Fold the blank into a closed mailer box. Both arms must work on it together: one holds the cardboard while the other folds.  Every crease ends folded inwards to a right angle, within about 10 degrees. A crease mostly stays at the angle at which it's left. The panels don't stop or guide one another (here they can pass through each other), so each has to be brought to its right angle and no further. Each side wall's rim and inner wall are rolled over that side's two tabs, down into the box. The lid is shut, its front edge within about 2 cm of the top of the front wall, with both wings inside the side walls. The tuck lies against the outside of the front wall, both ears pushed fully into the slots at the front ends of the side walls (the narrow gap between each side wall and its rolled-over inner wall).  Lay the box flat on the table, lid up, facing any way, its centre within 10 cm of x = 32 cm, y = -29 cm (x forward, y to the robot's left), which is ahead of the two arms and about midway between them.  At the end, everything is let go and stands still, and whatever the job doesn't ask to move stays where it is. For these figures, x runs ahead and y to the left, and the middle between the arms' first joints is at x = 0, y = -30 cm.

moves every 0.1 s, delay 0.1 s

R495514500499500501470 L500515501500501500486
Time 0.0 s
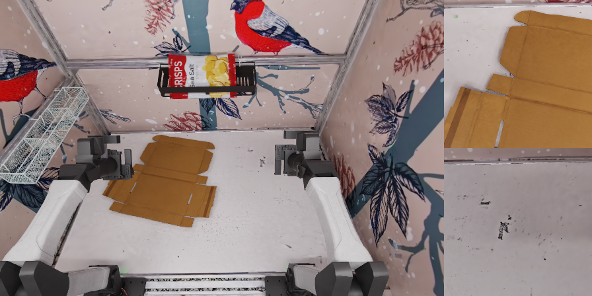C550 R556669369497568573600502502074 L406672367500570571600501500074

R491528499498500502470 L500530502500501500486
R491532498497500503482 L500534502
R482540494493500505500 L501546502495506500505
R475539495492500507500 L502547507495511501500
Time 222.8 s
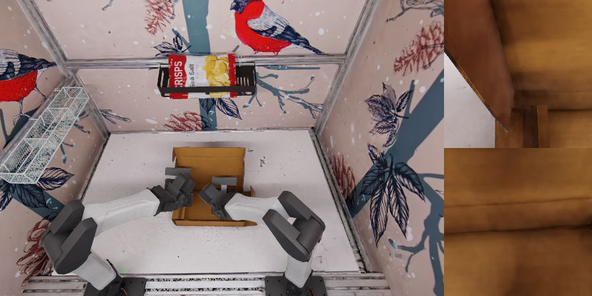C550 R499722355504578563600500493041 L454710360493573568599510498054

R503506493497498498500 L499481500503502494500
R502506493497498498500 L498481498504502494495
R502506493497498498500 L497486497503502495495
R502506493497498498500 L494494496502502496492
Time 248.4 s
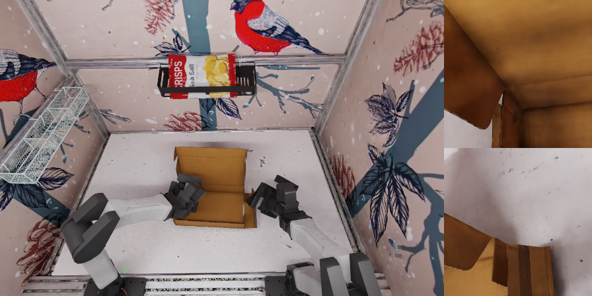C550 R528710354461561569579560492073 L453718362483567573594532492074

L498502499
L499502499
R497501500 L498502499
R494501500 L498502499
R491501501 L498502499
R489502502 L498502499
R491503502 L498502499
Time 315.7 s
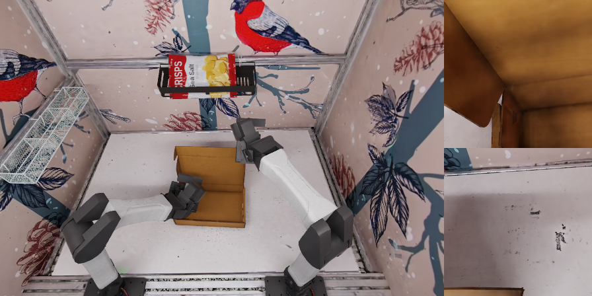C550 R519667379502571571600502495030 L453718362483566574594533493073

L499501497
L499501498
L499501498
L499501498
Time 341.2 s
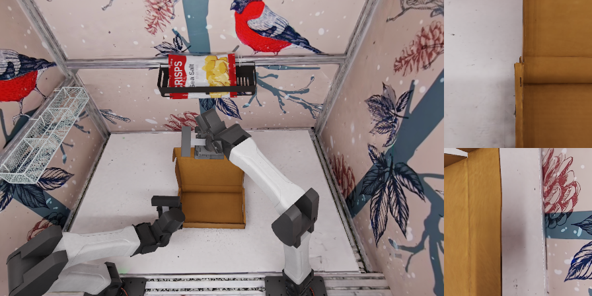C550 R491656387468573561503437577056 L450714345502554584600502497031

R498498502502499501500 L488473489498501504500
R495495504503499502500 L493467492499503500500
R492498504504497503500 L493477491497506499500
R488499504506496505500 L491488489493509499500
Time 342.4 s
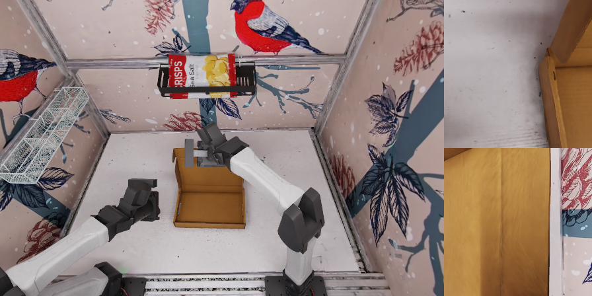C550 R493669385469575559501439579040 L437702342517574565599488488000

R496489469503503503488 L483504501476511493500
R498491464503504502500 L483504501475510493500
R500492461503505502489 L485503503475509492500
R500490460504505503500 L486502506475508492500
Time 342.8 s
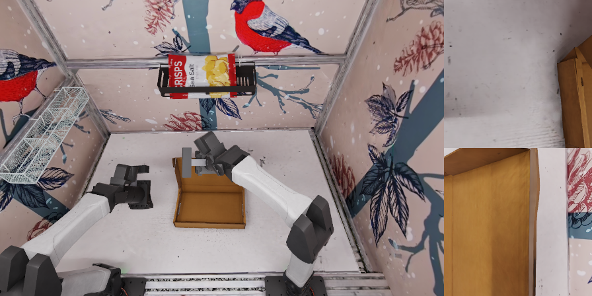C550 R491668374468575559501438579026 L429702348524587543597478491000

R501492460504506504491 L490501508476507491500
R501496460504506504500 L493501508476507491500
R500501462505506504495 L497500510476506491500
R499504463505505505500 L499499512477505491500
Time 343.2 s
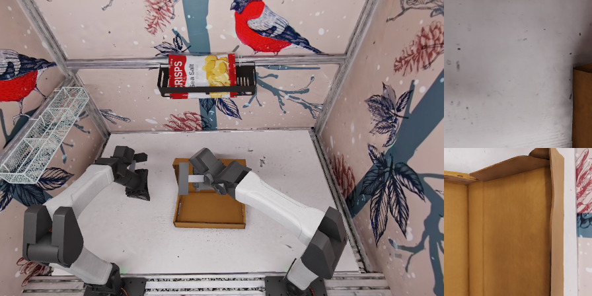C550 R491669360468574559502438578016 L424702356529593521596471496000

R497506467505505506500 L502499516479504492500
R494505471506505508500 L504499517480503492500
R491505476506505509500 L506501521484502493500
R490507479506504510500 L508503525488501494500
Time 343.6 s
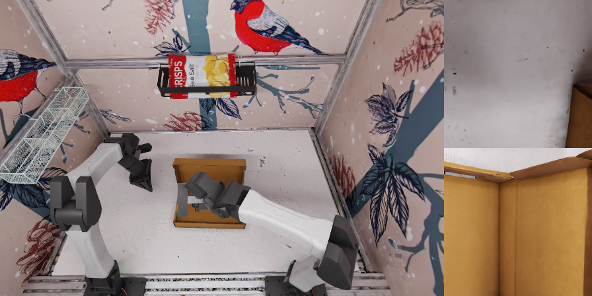C550 R491675347469575559501438579016 L425703367534594503594466500000

R491502488506504509500 L506502516492501495500
R491505489506504509508 L509503519496500496500
R489507488506504510508 L512503523499498497500
R489506488506503510505 L511503522500498497500
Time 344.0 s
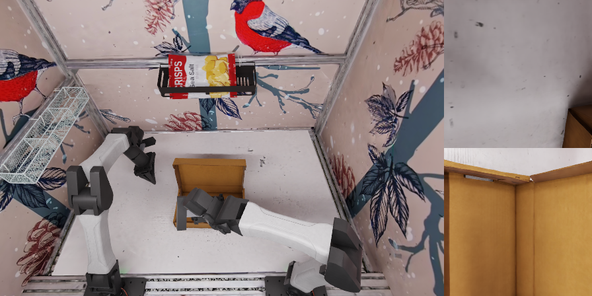C550 R490681340468574560502437578022 L426704376535594498594465502000

R489509488505502509505 L523506521500497497500
R488509491505502509505 L532506518499496497500
R489507492505502509500 L533506516499496498500
R489508494504502508506 L538507511499496498500
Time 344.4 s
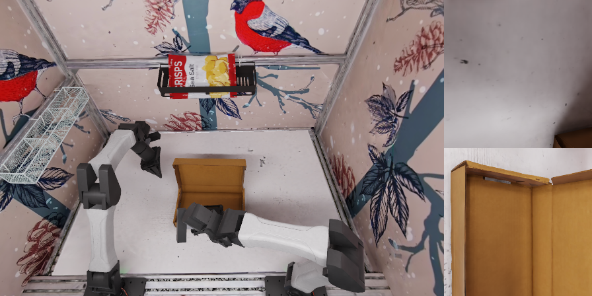C550 R490688335467573560502437578030 L432705384535594501593465503000

R489507495504502508506 L539507508499496498500
R489509496504501508500 L542507510500496498500
R490505497504501507500 L530507511501497498500
R491506498504501507506 L531508509501497499500
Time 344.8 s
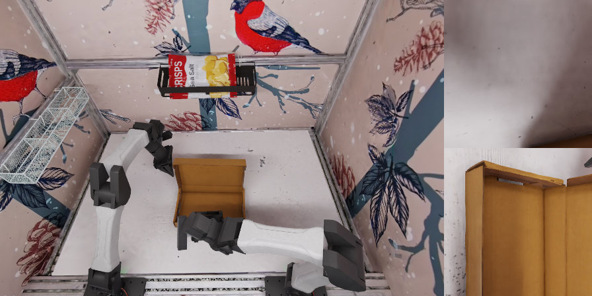C550 R489693332466572560502437577036 L444705385536593501593464505000

R490506499504501507506 L532509507
R491510499503501506500 L538510508
R492512498503501505500 L543511506
R491512499503501505500 L546512504
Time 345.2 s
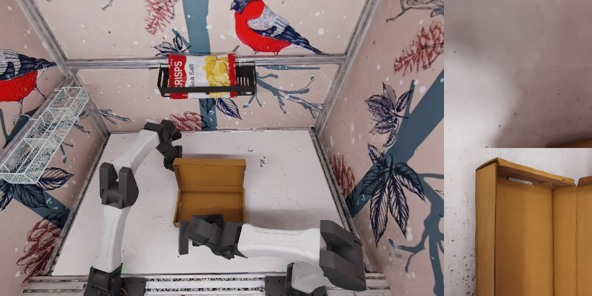C550 R489698331465572560502437577042 L456707386536593500593464506000

R491514499503501504500 L544512504
R492514499503501503507 L542513504502499500500
R493514500502501503507 L541514504
R493512500502502503505 L539514502
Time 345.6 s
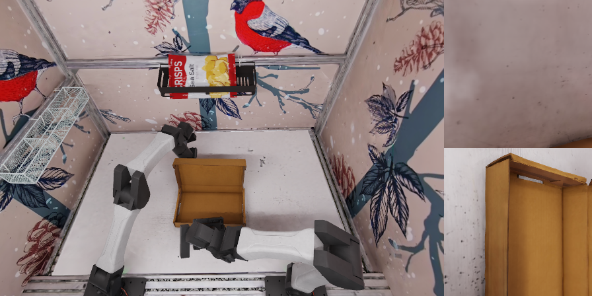C550 R489703330465572560501437577047 L472709384536593500593464505000

R493511500502502503500 L535514499502500500500
R493510500502502503500 L530513499
R494509500503501503500 L524512501502500500500
R494507501503501503500 L518510504
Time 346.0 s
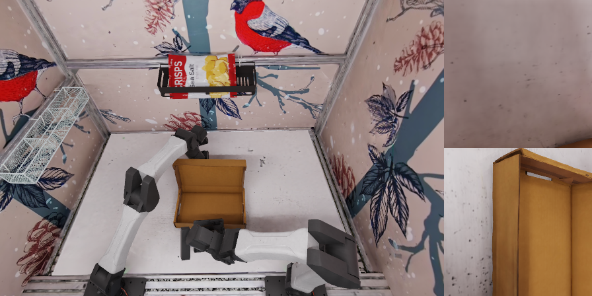C550 R489706329465573559501437578049 L483711382536593500593464503000

R496507500502501502500 L514510504502500500500
R496507499502501501500 L511510502
R497507499 L509510502502501500500
R498508498502501500500 L509510501
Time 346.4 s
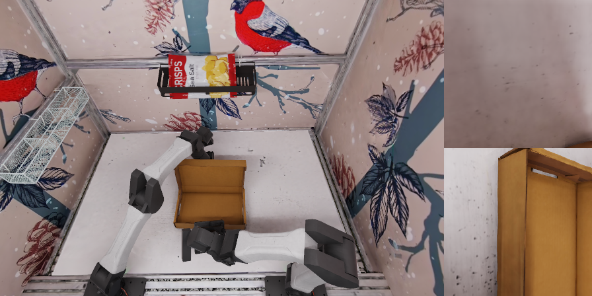C550 R490709329466573559500437578049 L488712381537593501593463502000

R498507499 L508510501
R496504500 L509511500501502500500
R496502501502502502500 L509512499
R495501501502502502500 L509512499501503500500
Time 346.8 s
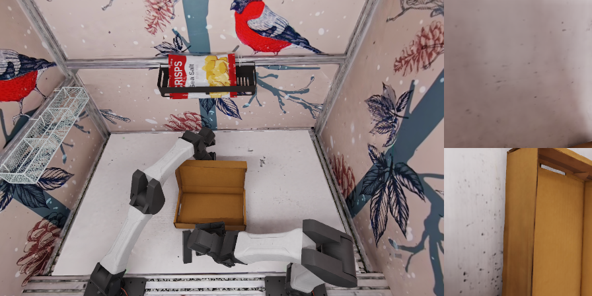C550 R491710328467574559498438578049 L490712381537593501593463501000

R494500501503502502500 L506511500
R495500501503501502500 L504510502
R495499501502501502500 L502509503
R496498502502501503500 L502509504
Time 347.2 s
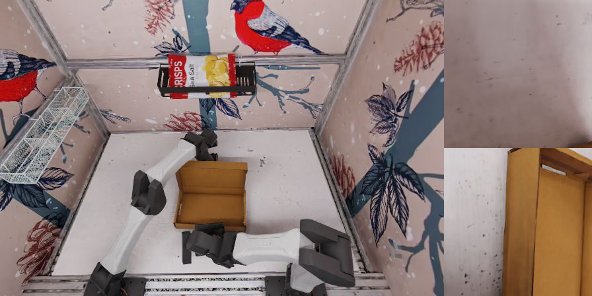C550 R491711328468574559499437578049 L492713379537593500593463500000

R498499502 L502509504
L502509504
L501508504
R501502499 L501505504
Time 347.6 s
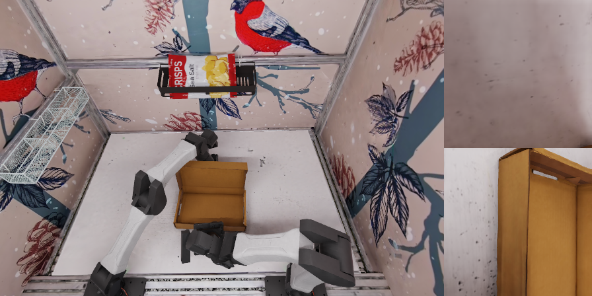C550 R489710329466571561502435576049 L492714379536593500593464500000

R501502499 L500501503
L500500502
hold
L498500499
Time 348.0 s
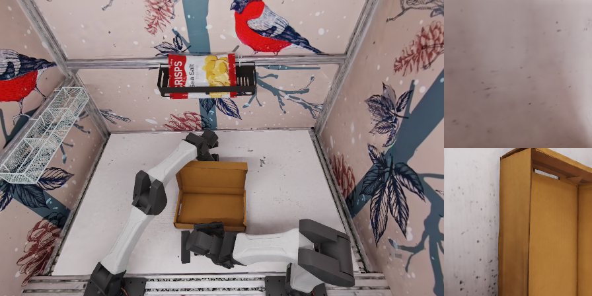C550 R489710329466572561501435576049 L493715381537593501593463499000

L498501499
L498500499
L498500499
L498500499
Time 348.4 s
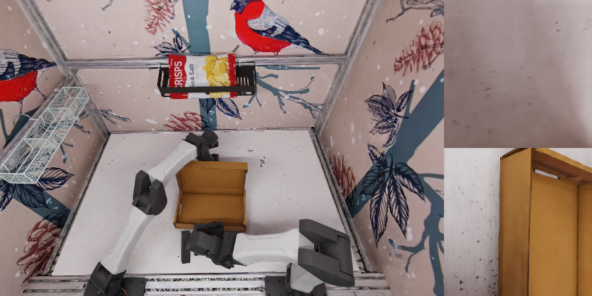C550 R489710329466572561501435576049 L492715381537593501593463498000

L498500499
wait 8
R507503498498500496500 L496500500
R514507496497500492500 L494498502
R520493494496499488500 L483495506499500499500
R524478493496499486500 L473491509499500498500
R518475494497499489500 L475491509
R504459500499499497491 L471484510500500496500
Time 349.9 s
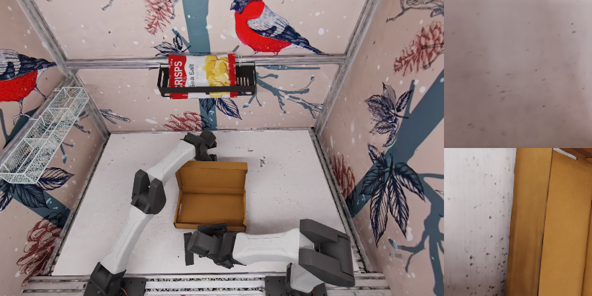C550 R494712327474576559495438578049 L490716381536593500593464498000

R496451505501498502491 L472473510502502493500
R494453507502498503500 L477469507503503492500
R494450511505498504500 L475464508504503490500
R495449515507498503500 L471462509504503489500
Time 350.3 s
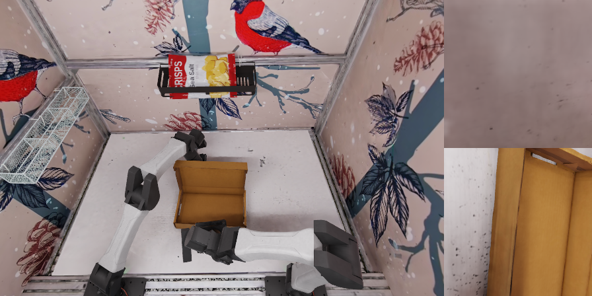C550 R494701328474576559494437578041 L477719384535594497594465501000

R498452517508499502500 L474464508504503490500
R498449521511499503500 L470466508504503490500
R499447523513499503500 L467469505503503491500
R499450522513499503500 L471470501502503491500
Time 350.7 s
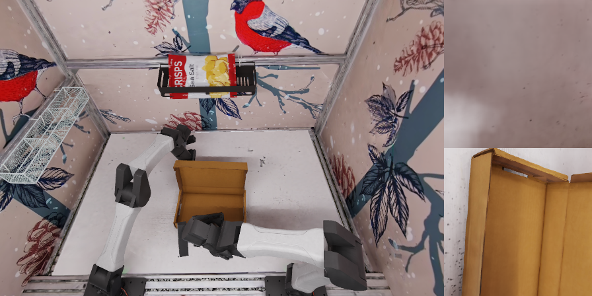C550 R491691331470572563495433574041 L466715388539592498592461500000

R498448524514500504500 L469469501503503492500
R498446526515500504500 L467469500503503492500
R497450524514500505500 L474470498503503493500
R495447527516499507500 L471470497504503493500
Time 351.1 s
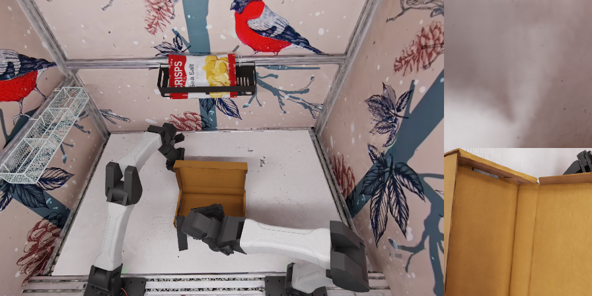C550 R491684335470567568494427568041 L455713389541591497591459500000

R494445530518499508500 L468471496504502494500
R494450526516500508500 L477473495503502494500
R494449528517500509500 L475473496504502495500
R494448530518500509500 L474475494504502495500
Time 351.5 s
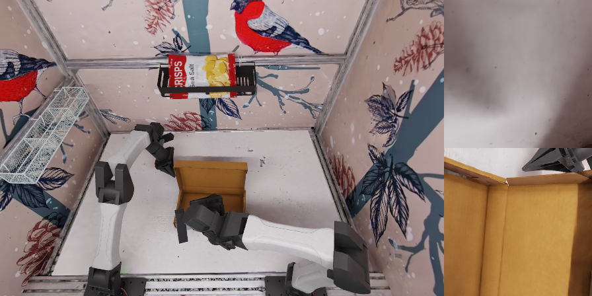C550 R490677342469559575494420560041 L444711388543590497590457500000

R496448534520500510500 L474476490503502495500
R498450535520500509500 L473476489504501495500
R501458533519500508500 L477478489505501495500
R504468531517500506500 L482479489505502495500
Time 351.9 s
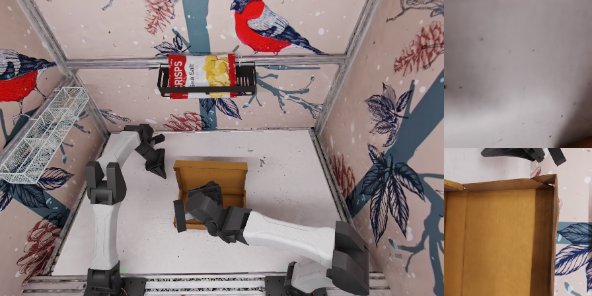C550 R488669350466547581498413549041 L434711386543590495590457500000

R504476521513500504500 L493479496507502495500
R504482518510500502500 L500480502507502495500
R502486515508499502500 L505481505507501495500
R504492516506499501500 L506481506507500495500
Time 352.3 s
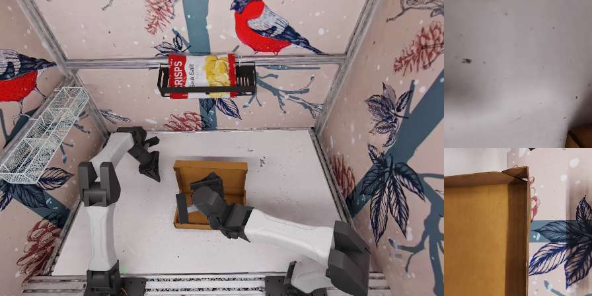C550 R489666357465537586500408539041 L428710381543590494590456500000

R503495512504499500500 L506481506507500496500
R502496509502499500500 L505481506507500496500
R500498507501499500500 L505482507507500496500
R502501508500500499500 L503488506505500497500
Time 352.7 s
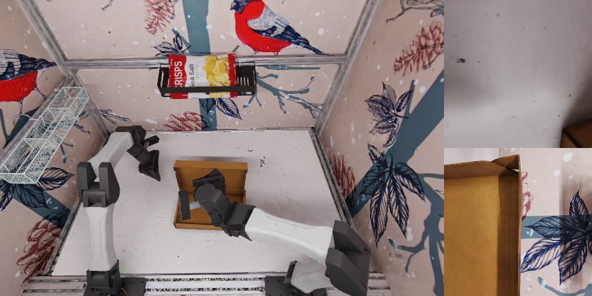C550 R491665360467534588501407536041 L429707382545589496589455498000

R503503509499500499500 L502496504503500498500
R504504509498500499500 L500501503
R503503507 L499503502
R501501505 L499503500
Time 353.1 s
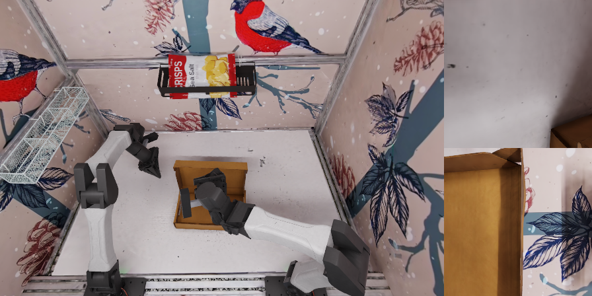C550 R492666361469535588501407537041 L430705383548588499588452496000

R500501503 L499503500
R499501503 L499502500
R499501503 L499502499
R500501503 L499502499
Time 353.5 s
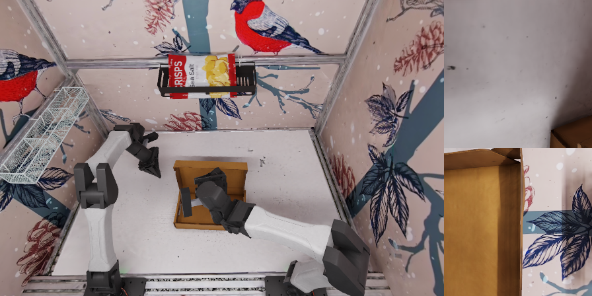C550 R493666362469535588501407537041 L430705383548588500588452496000

R500500502 L499502499
L499502499
L499502499
L499502499
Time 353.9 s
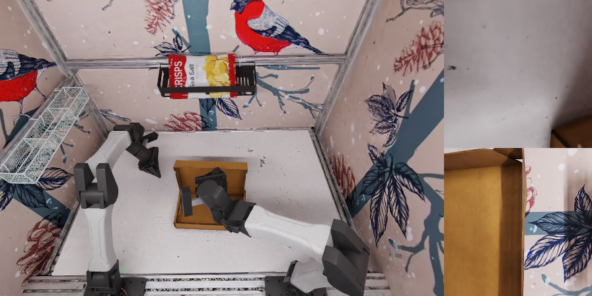C550 R492667363468536588501407538041 L430705383548588500588452496000

L499502499
R501498501 L499502499
R501498501 L500502499
L500502499
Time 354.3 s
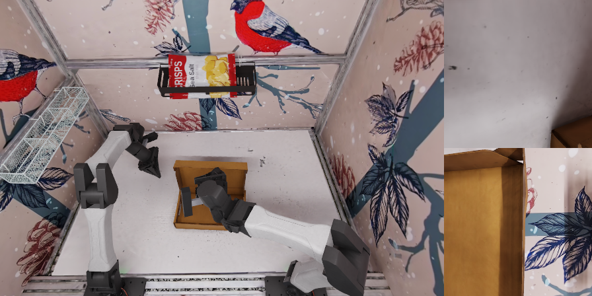C550 R492667363468536588501407538041 L430705383548588500588452496000

L500502499
L500502499
L500502499
L500502499
hold
L500502499
L500502499
hold
R499498500
R499498500
R499498500
R499498500
R499499507500500500493
R500500514500500500493
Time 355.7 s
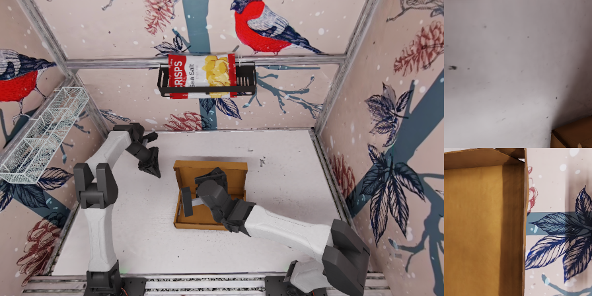C550 R493667363468536588500408538038 L430705383548588500588452496000

R501503519500501500490
R500506519500500500495
R497506516501499500495
R494501511502498502505
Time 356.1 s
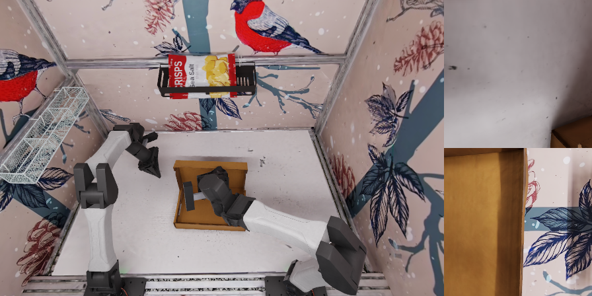C550 R494668367471538588499408539021 L430705383548588500588452496000

R493497510503499503492
R494495511503499504492
R495496512503499504500
R496497512503500504500
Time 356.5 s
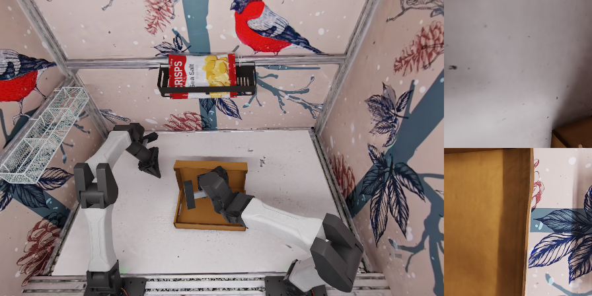C550 R494670370470539587497409540017 L430705383548588500588452496000

R495497511503499504495
R494497510503499504495
R494495509503499504484
R495494507503500504488
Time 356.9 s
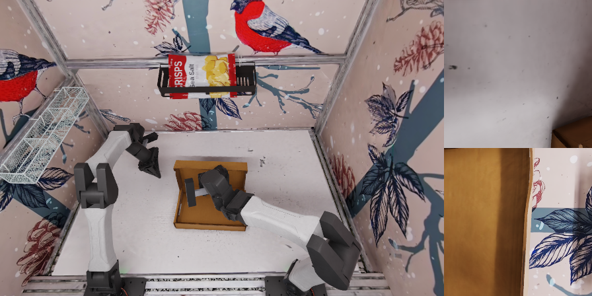C550 R494671372470539587497409540008 L430705383548588500588452496000

R495495505503500504495
R495502501
R496501501
R496501501
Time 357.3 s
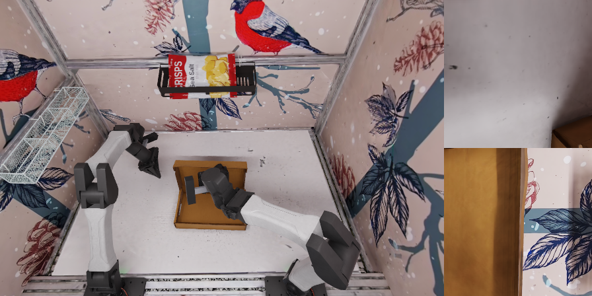C550 R494670373470537588499408539002 L430705383547588500588453496000

R497501502
R498501501
hold
hold
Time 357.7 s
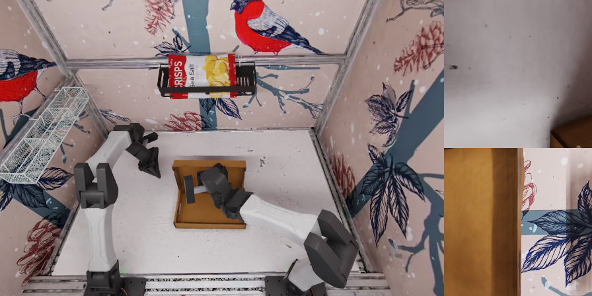C550 R493670374469536588500408538001 L430705383547588500588453496000

hold
hold
hold
hold
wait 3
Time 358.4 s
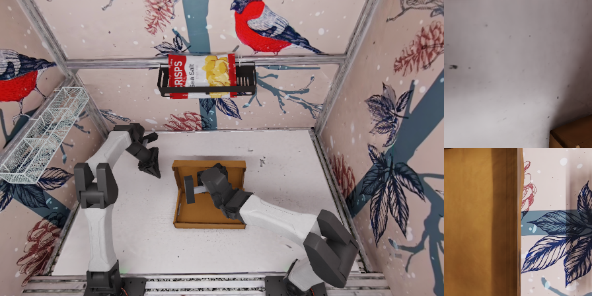C550 R493670374469536588501407538001 L430705383547588499588453496000

hold
R503502496499501499499
R506504492498503498499
R508504484497504498499
R509505477497505498499
R511505468496505498499
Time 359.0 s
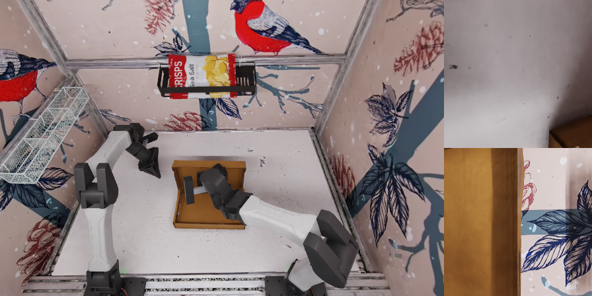C550 R493670374469536588501407538001 L430705383547588499588453496000

R512506463495505497499
R513510460493504497499
R514513460492504497499
R514516460490504497499
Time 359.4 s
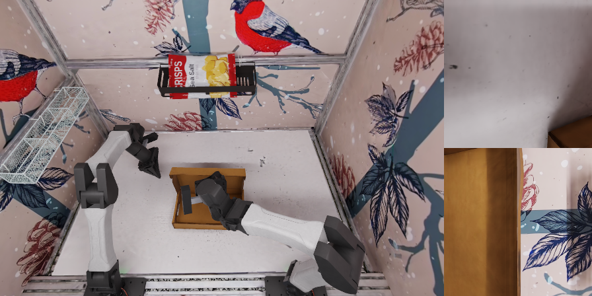C550 R492670364470536588502408538001 L430705383547588499588453496000

R514519461489504497499
R513520462489505498499
R513522463490504499499
R512522465491504499499
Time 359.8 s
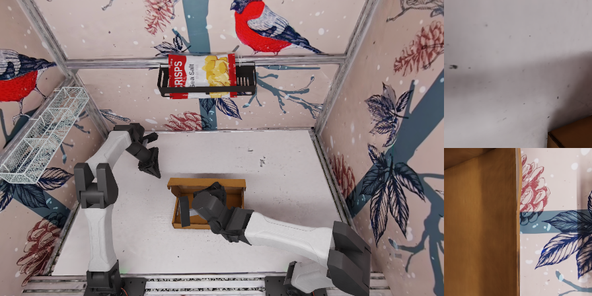C550 R492671353469540586503410543001 L430705383547588499588453496000

R511522467492504500499
R509522470494503500499
R508522473495503501499
R507522476496502501499
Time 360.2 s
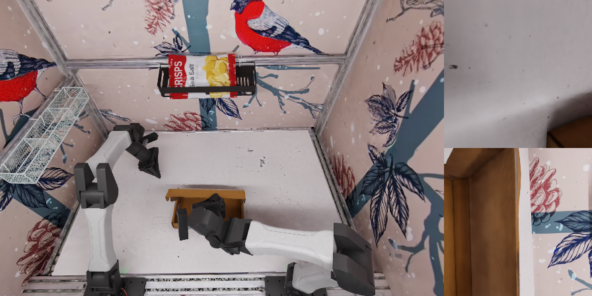C550 R491675344469543585504412546001 L430705383547588499588453496000

R507520479497502501499
R508515485498503501499
R508513489499503501499
R508510492500503501499
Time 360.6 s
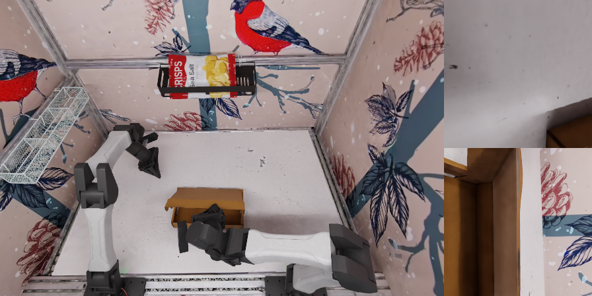C550 R490681338467545583503412548001 L430705383547588499588453496000

R507510493500503500499
R507507495501503500499
R507505496501503500499
R507506496501503499499
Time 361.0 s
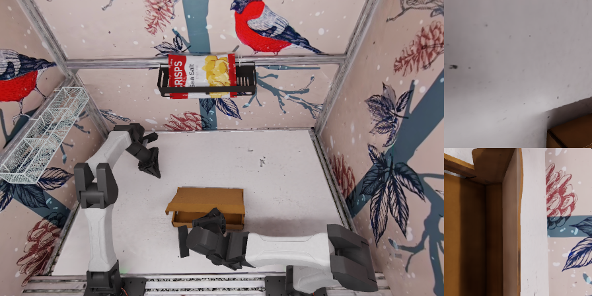C550 R491684336467545583502413549001 L430705383547588499588453496000

R506508495500502498499
R506508495500501497499
R506507497500502497499
R506505498500502497499
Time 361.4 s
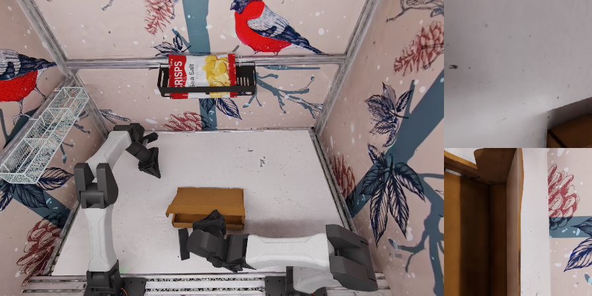C550 R491685335466545582502413549001 L430705383547588499588453496000

R506504498501502497499
R506504499501502497499
R506504499501502497499
R506504499500502497499
R506503499500502497499
R506502500500502497499
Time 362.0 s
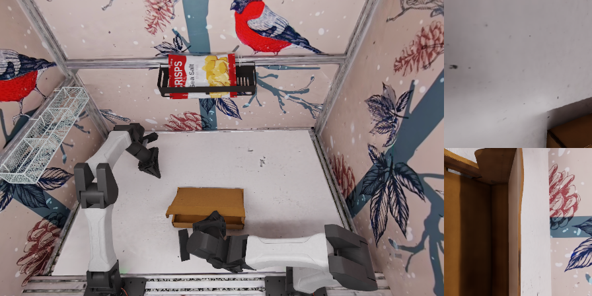C550 R491686334466545582502413549001 L430705383547588499588453496000

R506502500500502497499
R506502500500501497499
R505501500
R504501500
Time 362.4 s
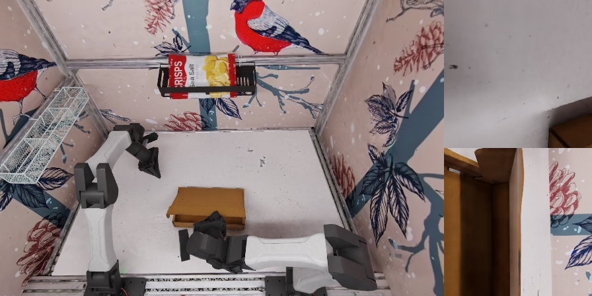C550 R491686334467546583502413549001 L430705383547588499588453496000

R503500500
R503500500
R502500500
hold
